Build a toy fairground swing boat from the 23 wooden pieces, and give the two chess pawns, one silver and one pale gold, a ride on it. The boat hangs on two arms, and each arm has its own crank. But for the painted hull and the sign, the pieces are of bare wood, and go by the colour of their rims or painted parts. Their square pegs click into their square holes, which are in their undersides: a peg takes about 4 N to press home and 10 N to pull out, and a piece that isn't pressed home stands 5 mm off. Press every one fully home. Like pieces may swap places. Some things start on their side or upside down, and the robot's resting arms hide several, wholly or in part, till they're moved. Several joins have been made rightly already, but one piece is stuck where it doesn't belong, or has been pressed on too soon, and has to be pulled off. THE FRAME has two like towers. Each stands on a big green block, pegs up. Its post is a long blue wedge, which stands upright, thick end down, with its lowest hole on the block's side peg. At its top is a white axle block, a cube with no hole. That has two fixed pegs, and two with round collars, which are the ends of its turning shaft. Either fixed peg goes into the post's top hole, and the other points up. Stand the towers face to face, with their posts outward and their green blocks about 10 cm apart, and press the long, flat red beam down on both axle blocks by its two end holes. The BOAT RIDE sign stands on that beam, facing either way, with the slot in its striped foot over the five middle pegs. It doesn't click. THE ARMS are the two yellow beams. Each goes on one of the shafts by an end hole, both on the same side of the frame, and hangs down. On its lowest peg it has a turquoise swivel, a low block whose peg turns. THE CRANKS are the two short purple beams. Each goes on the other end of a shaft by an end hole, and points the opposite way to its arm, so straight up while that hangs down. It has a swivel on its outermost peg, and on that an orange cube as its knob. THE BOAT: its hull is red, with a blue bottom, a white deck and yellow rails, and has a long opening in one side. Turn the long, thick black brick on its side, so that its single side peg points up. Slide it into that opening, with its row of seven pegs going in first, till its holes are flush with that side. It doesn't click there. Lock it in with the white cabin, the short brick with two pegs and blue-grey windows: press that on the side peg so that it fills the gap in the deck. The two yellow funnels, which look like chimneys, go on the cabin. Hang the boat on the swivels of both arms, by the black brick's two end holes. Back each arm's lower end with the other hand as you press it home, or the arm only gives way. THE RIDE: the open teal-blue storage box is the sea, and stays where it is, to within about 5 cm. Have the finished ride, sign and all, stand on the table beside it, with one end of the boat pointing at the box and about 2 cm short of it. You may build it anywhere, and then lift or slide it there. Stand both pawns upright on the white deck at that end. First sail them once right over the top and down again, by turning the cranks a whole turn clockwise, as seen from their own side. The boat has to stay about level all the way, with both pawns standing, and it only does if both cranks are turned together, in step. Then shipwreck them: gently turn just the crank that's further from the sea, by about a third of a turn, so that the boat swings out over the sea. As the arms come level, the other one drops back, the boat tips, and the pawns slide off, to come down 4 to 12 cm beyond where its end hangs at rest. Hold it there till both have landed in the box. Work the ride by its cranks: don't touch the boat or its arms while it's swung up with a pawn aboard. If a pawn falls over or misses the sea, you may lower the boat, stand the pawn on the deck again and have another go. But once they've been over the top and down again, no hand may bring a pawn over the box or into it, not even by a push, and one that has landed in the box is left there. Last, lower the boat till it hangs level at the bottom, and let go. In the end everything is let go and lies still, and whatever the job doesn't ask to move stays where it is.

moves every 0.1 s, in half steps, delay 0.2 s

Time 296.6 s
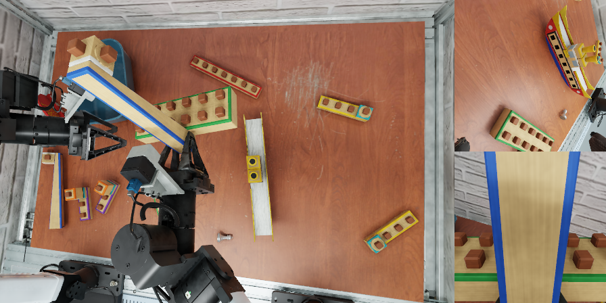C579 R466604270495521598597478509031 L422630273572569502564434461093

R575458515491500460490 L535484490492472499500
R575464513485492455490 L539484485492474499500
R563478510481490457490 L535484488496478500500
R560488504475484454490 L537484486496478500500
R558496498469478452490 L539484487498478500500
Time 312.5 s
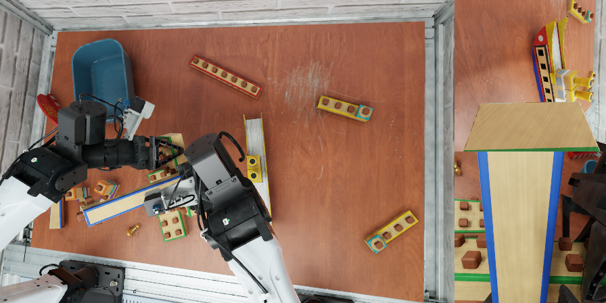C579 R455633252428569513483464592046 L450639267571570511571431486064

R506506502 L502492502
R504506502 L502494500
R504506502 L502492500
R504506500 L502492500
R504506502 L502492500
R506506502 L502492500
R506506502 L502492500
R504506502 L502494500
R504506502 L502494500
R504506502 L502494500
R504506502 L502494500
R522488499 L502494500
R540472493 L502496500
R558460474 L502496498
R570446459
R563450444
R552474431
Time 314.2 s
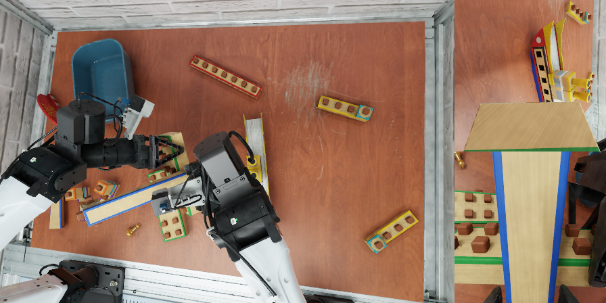C579 R461632251430570514484466592046 L450638268571570511570431485064

R540502433494494498500
R532512444492496499500
R523508458494496498500 L498488502496492500490
R518502465 L494480504490486503490
R512498471 L491478509482474505490
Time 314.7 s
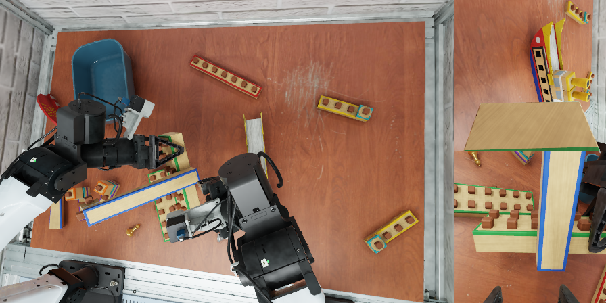C579 R470627243430570516484463592046 L450638268571569511570430485064

R512498473 L485478511477464510490
R510500475 L477492510471458514490
R509500477 L472500508469454516490
R507500480 L472508508467452516490
R505500482 L472512508467452516490
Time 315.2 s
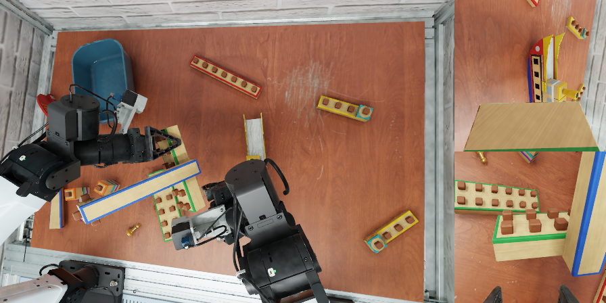C579 R471627241431570516483463591046 L449634270569571514572430503064

R505498482 L472516508467452516490
R505498482 L472522508465450518490
R505498482 L472532508465450518490
R505498482 L474540508463452520490
R505498482 L474552508461452521490
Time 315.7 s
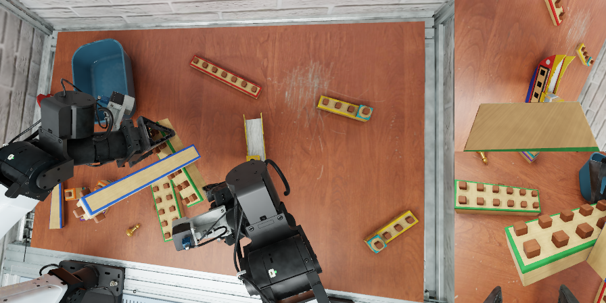C579 R472627241431571515483463591046 L446633272561577519570437534064

R503498486 L472556508461452521490
R501500490 L470558506461450521490
R500502496 L470558506463452520490
R500504498 L470558508463452520490
L470562506463452520490
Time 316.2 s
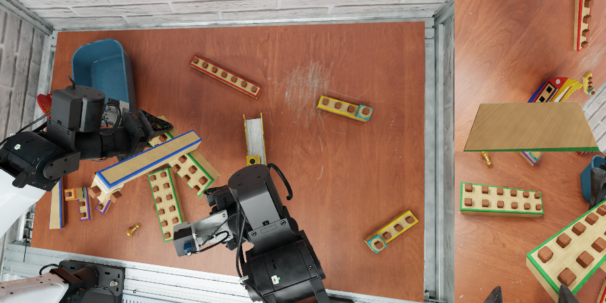C579 R472627239430570514482464592046 L443638275551584517560451563064

L468566506463452522490
L466568504463452522490
L466572504463452522490
L464574502463452522490
L464578500463452522490
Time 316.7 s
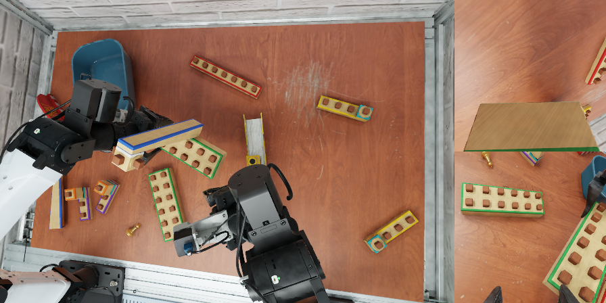C579 R472627239430570514482464592046 L441646277542590512543468585064

L464580500463452522490
L462578500465456522490
L460574501469460520490
L462556496477472518490
L465552492481478517490
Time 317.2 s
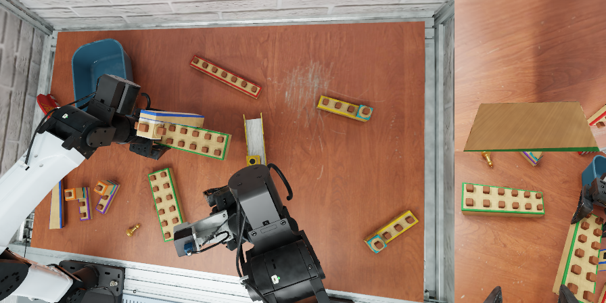C579 R472627238430570514482464592046 L440657279534594505521488597064

L469548492485484517490
L471550492485486515490
L471546492487490515490
L474542494491492515490
L474540494493494512490
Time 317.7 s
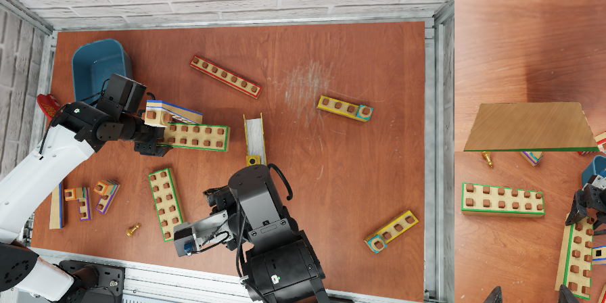C579 R472627238430570514482464592046 L438663280532595501510496599064

L476540494493494512490
L473544490491496515490
L471550486489496515490
L471548484489498515490
L471544484491498515490
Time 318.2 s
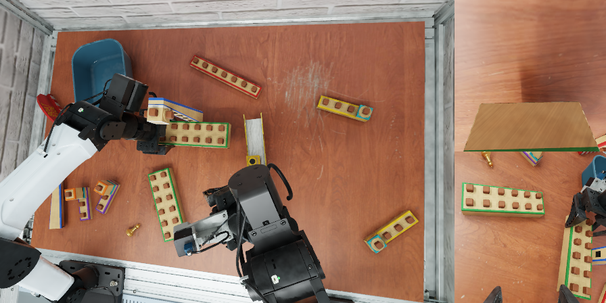C579 R472627238430570514482464592046 L438664281532595502507496600064

L471540484491498515490
L469542482491498515490
L469542480489498515490
L469542478489498515490
L469540478489498517490
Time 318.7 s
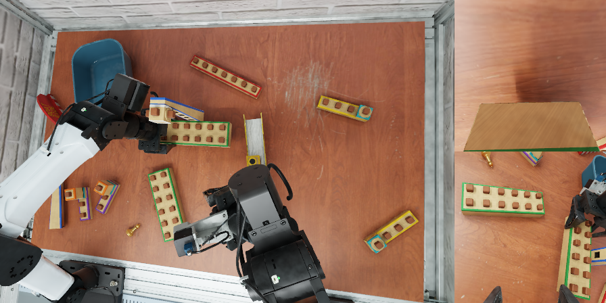C579 R472627238430570514482464592046 L439665282532595502507495600064

L469540478489498517490
L469540478489498515490
L469540478489500515490
L469540478489500515490
L469540478489500515490
L469540478489500515490
L469540478489500515490
L471536480489498515490
L477526483491500513490
L487510491494500506490
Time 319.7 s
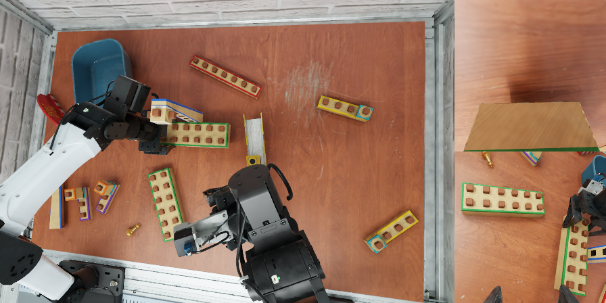C579 R472627238430570514482464592046 L438667281531595501506497600064

L493500492
L496498494
L496498494
L498498494
L498498494
L498498494
L498498494
L498498494
L498498494
L498498496
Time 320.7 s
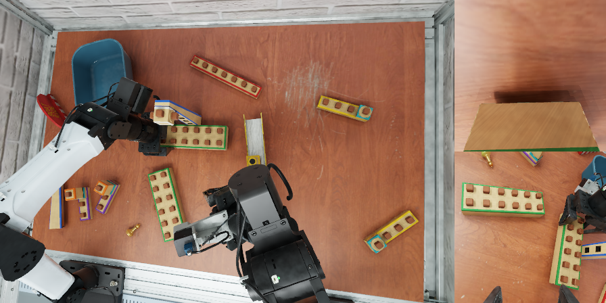C579 R472627238430570514482464592046 L435671280527596499505500600064

hold
hold
hold
hold
L498500500
